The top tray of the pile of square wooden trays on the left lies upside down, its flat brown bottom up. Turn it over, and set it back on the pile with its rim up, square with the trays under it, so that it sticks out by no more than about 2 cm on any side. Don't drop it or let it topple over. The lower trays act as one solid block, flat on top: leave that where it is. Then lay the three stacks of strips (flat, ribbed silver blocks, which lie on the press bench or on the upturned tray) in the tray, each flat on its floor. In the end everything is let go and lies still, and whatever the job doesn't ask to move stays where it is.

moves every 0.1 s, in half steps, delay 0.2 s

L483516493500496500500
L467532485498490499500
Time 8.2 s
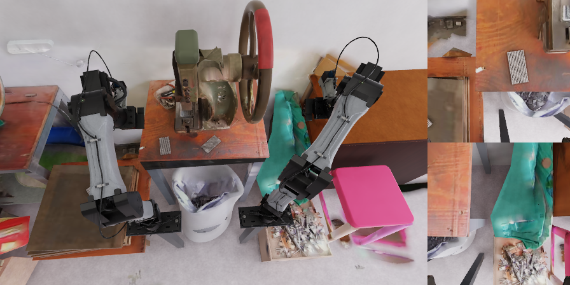C560 R591653368497588547600500506092 L431658356499589546600498506092

L438560472498482499500
L420572463500476500500
L404590450498472499494
L397600447498472499494
L392608444496472498494
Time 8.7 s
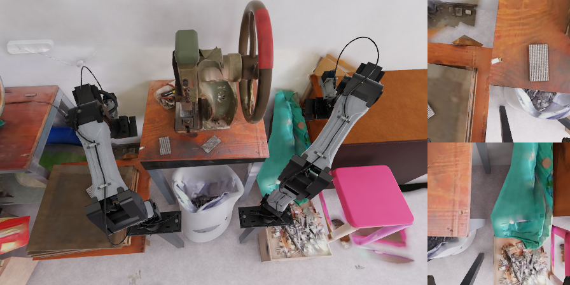C560 R591653368497588547600500506092 L422668353495590542599498517092

L394610445496474498500
L394610447496474498495
L394618447496472495500
L394622445494472495500
L394622443494470495500
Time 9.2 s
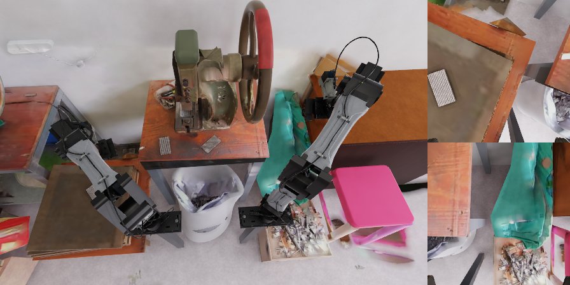C560 R591653368497588547600500506092 L395693341482592536590500545082

L400624446494472495495
L404630446494472495495
L421644452494476495500
L439656457494480495500
L469650468494486495500
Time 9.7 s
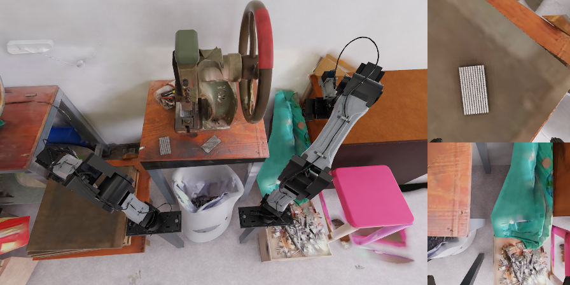C560 R591653368497588547600500506092 L372720331476593529577500564076

L489638474495490493500
L499602481496494495500
L502576483497496496500
L500540487
L499520488
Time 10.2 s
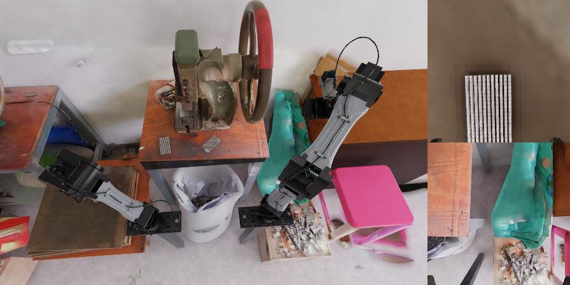C560 R591653368497588547600500506092 L366747328476594525573501568076

L497508489
L497506489
L497506489
L497506489
L497506489
L497506489
L498506490
L499506493
L500504496
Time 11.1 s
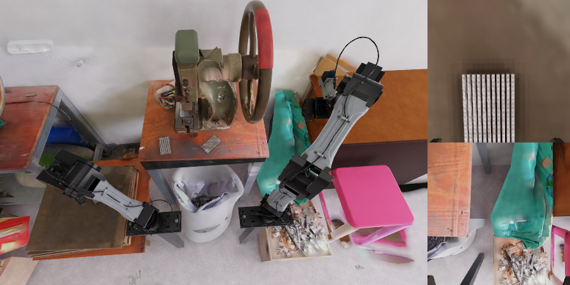C560 R591653368497588547600500506092 L366750327476594525572500569076

L499504497
L499504497
L499504497
hold
hold
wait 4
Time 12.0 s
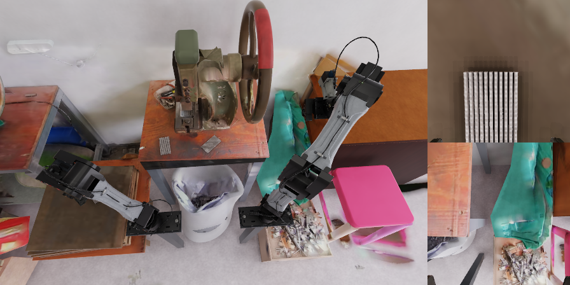C560 R591653368497588547600500506092 L366751326476594525572500569076

L493512496
L488526494500498500500
L489532494
L492528498
L491518504
L493516505
L494516503
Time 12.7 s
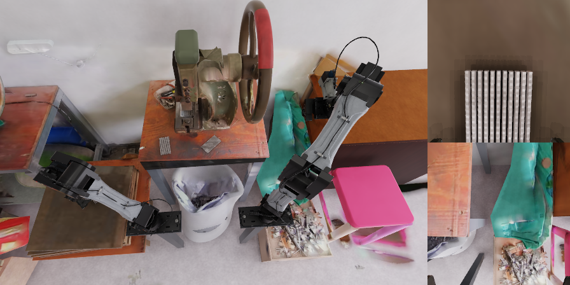C560 R591653368497588547600500506092 L365757325476594524571500571076

L496516503
L508522497497502496493
L520528492496500491493
L521528490494500490476
L522528491494502490479
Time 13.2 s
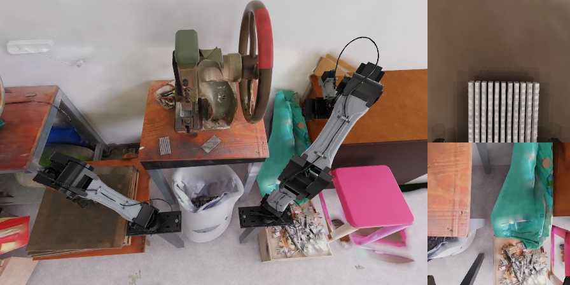C560 R591653368497588547600500506092 L363758326474593525571501571072

L523528490494502490490
L524522488494500490500
L524522488494500490500
L523522490494502490500
L521518490496502491486
L517516493495502493486
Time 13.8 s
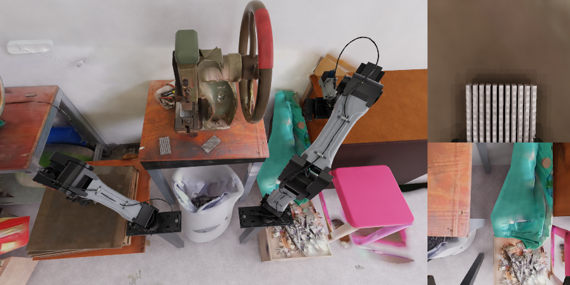C560 R591653368497588547600500506092 L363758326474593526571501571050

L517516493495502493491
L517516493495502493491
L519516494495502493491
L517516493495502493490
L519516494495502493490
L519516494495502493490
L519516494495502493490
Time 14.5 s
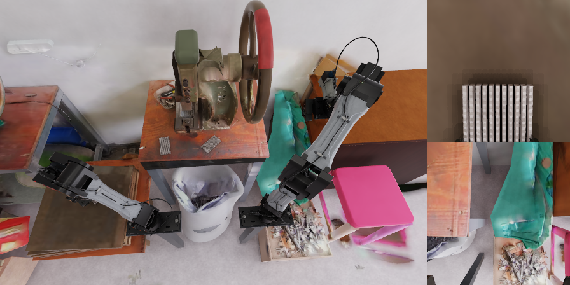C560 R591653368497588547600500506092 L363758326474593525571501571046

L519516494495502493490
L519492494495502493490
L519468494495502493490
L519424512497504494490
L508384533499508502490
L506352580505516512490
L509338617510524519490
L538352639511530517490
L560370640510530512490
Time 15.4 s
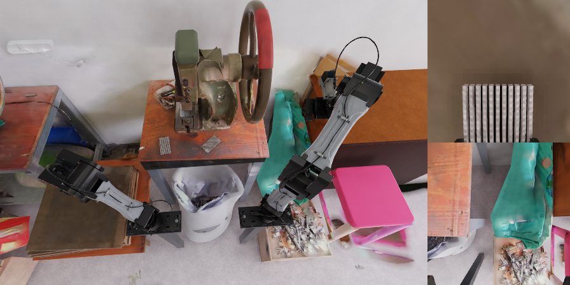C560 R591653368497588547600500506092 L372745328484597521574498567046

L579392638509530509490
L587400640511530510490
L596410640511530510490
L603414639512532508490
L609422638512530508490
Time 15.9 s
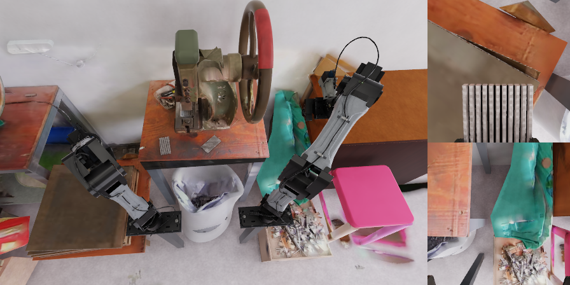C560 R591653368497588547600500506092 L388727353488596526589499546046

L611430637512528508490
L617448635509526505490
L621466631505524503490
L614482615504518502490
L606486605504514502490
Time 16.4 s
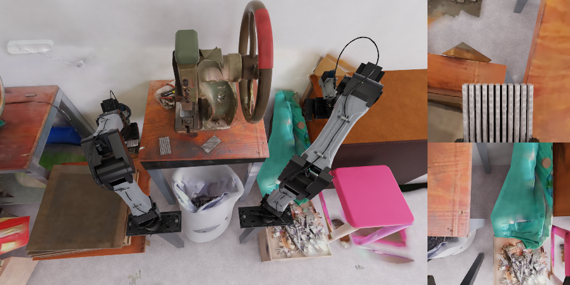C560 R591653368497588547600500506092 L410717378492594532597500523046

L569508572504506502490
L540528545
L518536525
L508540511
L510534498
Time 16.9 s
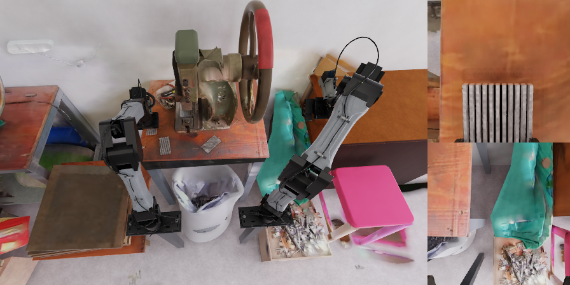C560 R591653368497588547600500506092 L428722396496594533599500512046

L512528495
L512516499
L510510503
L511506501500502500514
L512506499500502500511
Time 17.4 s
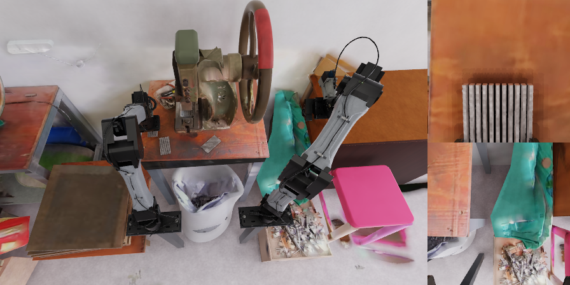C560 R591653368497588547600500506092 L428728397495594534599501513046

L513500500500502500526
L513498500500502500518
L512498499500502500509
L512498499
L513498500
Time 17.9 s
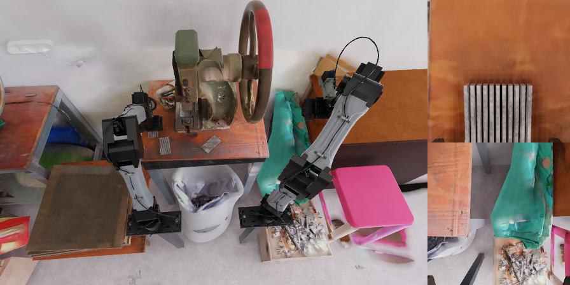C560 R591653368497588547600500506092 L428728397495594534599501513074

L513498500
L513498500
L512498499
L512498499
L510498498
L510498498
L507498499
L507496499
L507498499
L507496499
L507496499
L507496499
L509496500
L509496500
L507496499
L507498499
L507496499
L507496499
L506496501
L507496499
L507496499
L507496499
L506496501
L506496501
L506472501
L506450501
L483422502504496502500
L459392515512490502500
L406396521520472506500
L353416514522456509500
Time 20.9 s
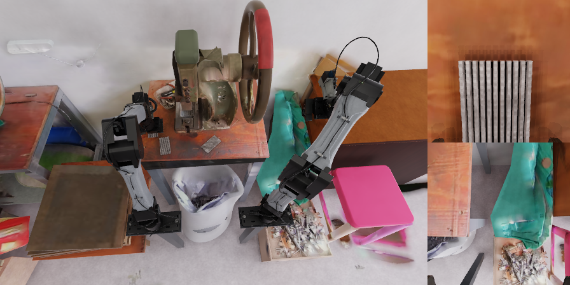C560 R591653368497588547600500506092 L429727393496596527599500513074

L323448498518438509500
L318468491517428511500
L319476496518422514500
L320492495516416513500
L320512487512410511500
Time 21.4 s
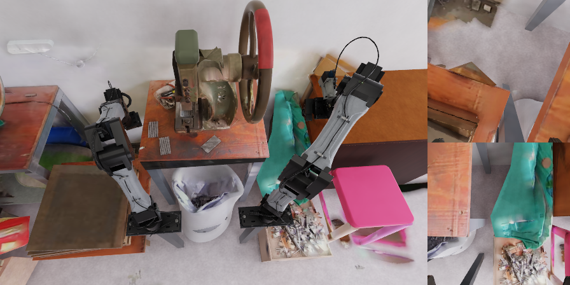C560 R591653368497588547600500506092 L401718393481593532589502545074

L319520485512406511500
L317524484513404514500
L317528484515406515500
L323542480513410514505
L330554477513414514505
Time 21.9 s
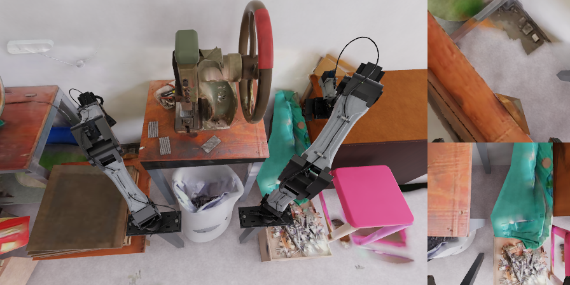C560 R591653368497588547600500506092 L367724391460589520551503586074

L357582475510424512500
L383602478508434511500
L429612481505454507500
L460610486503472506500
L478590482503484506500
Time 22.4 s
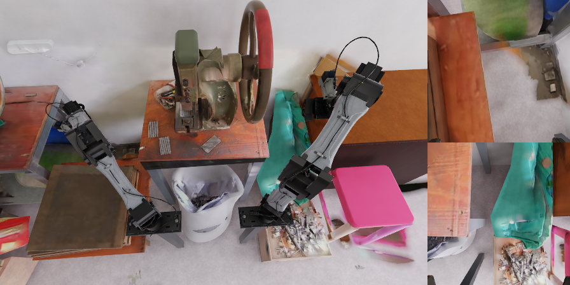C560 R591653368497588547600500506092 L340743389449586503505499600078

L483578471502490505500
L493558444497492501500
L499550423494494499500
L500530417494496499500
L495494427
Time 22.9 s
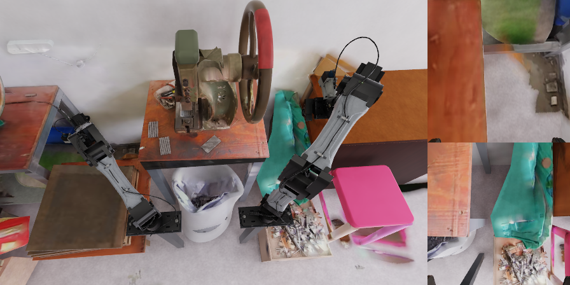C560 R591653368497588547600500506092 L338761386447585502497496600079

L487458443
L482450439
L483458428
L487468417
L488480406490496502500
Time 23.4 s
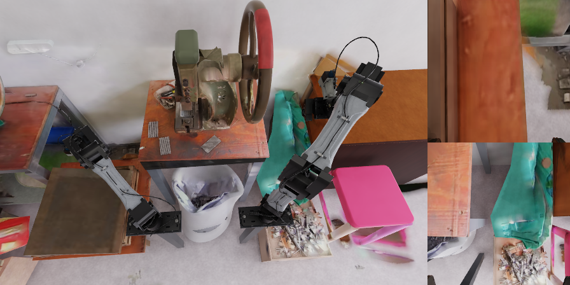C560 R591653368497588547600500506092 L341766374447585503497495600078

L486486409490496502500
L485484459493498501500
L483480502
L482480513
L478478516499500506500
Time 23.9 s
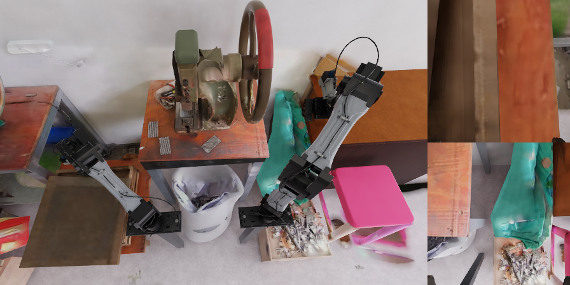C560 R591653368497588547600500506092 L341765362449586500495497600078

L484486510
L488490505
L488490505
L490490506
L490490506
L490490506
L490490506
L490490506
L490492506
L491494504
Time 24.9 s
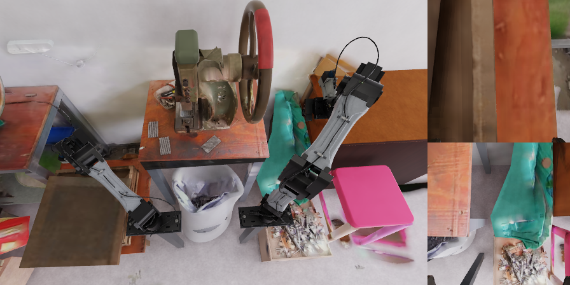C560 R591653368497588547600500506092 L340763363448585500495497600078

L496498500
hold
hold
L501480503
L501458507
L497414505504502502500
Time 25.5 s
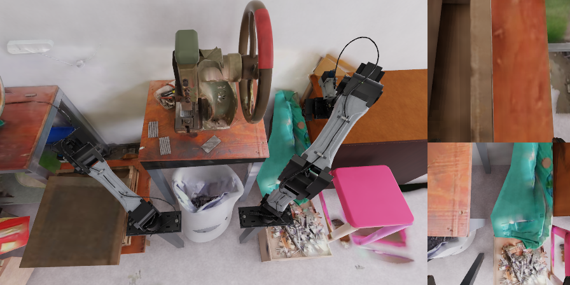C560 R591653368497588547600500506092 L339762364447585499494497600078

L489366508510500507500
L491346470526500511500
L502360427535502511500
L520416371538502504500
L528462339538502497500
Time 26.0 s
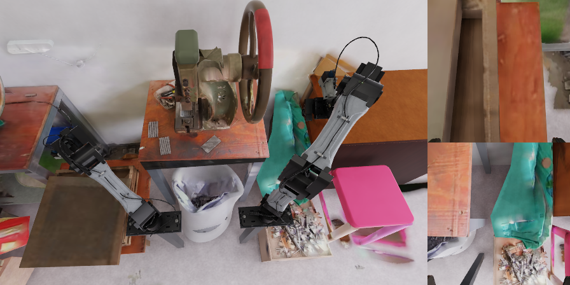C560 R591653368497588547600500506092 L340747361446584502495495600078

L542486337538508493500
L546484350541512494500
L545474361546516499500
L542468366548518503500
L543468369549520505500
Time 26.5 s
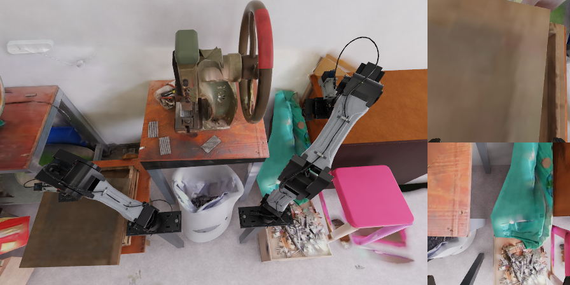C560 R591653368497588547600500506092 L344740325445582517487472595079

L542466375550522508500
L542462380550524512500
L543460383551524515500
L530452381550524521500
L515450375549522528500
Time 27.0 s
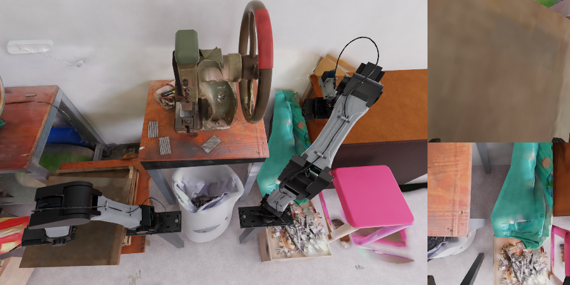C560 R591653368497588547600500506092 L353738290448577537481447583079

L512456369546520533500
L510462363543518538500
L504500380540514544500
L500538396537510546500
L500574435534506543500
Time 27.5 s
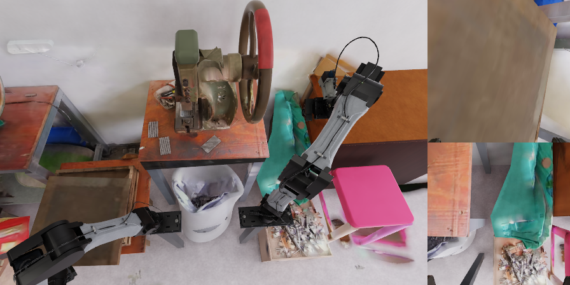C560 R591653368497588547600500506092 L361735260452561563479422559079

L500592457532502539500
L492588476527496534500
L486584484525494531500
L481562493519492528500
L479546493514490525500
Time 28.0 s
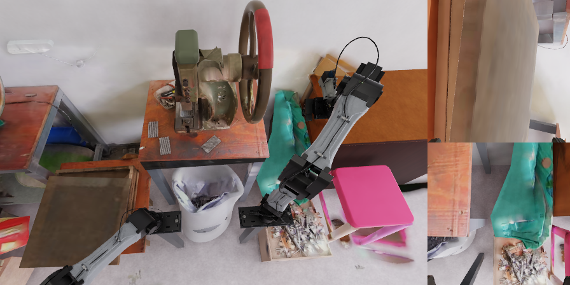C560 R591653368497588547600500506092 L364754251451535580488407534079

L481520493507488522500
L483502489502488517500
L486492488502488513500
L488490489502490510500
L488492492503490508500
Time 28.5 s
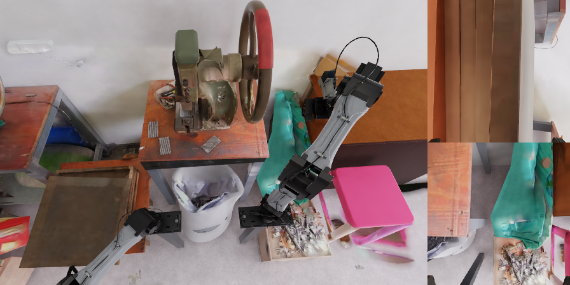C560 R591653368497588547600500506092 L363763251449526582495404527079

L490492493503490506500
L490492493503490506500
L490492493503490506500
L490492493503490506500
L490492493503490506500
L492494494503492506500
L496496495502494505500
hold
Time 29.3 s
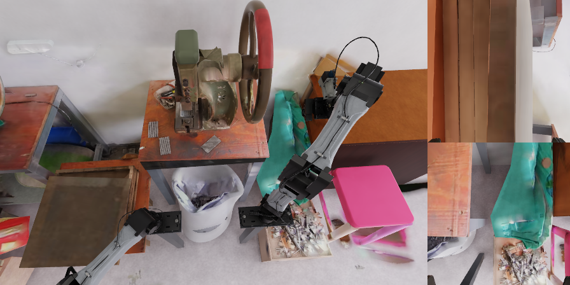C560 R591653368497588547600500506092 L362762251446524581496404526079

hold
hold
L503502499
L504502500
L504502500
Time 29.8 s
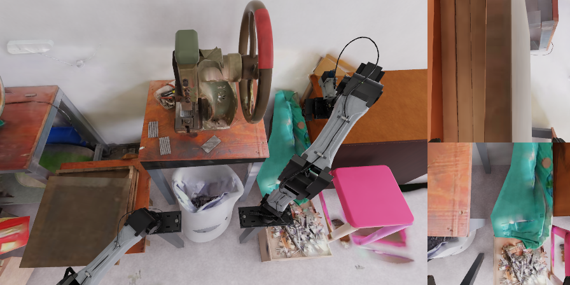C560 R591653368497588547600500506092 L361761250444523580498403526079

L504502500
L504502502
L504502502
L504502502
L504502502
L504502502
L504502502
L494502515
L483502527
L473496540
L462482543
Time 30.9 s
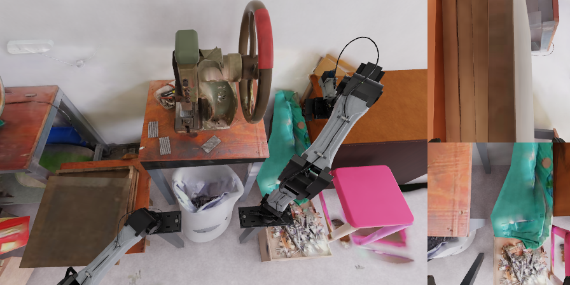C560 R591653368497588547600500506092 L361762250444523579499404527079

L452470545
L447460538
L450458531
L456462529505498494500
L467466516506498492491
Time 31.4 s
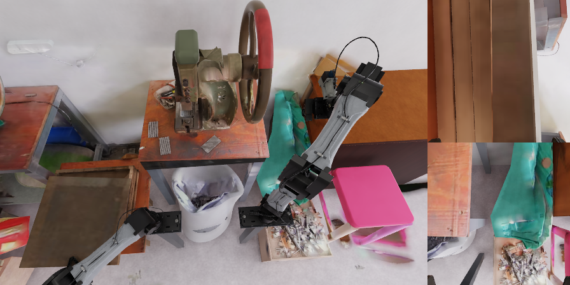C560 R591653368497588547600500506092 L358766260444523579500404528079

L474466507506498492491
L478468500504500497495
L479468496
L478470495
L478470495
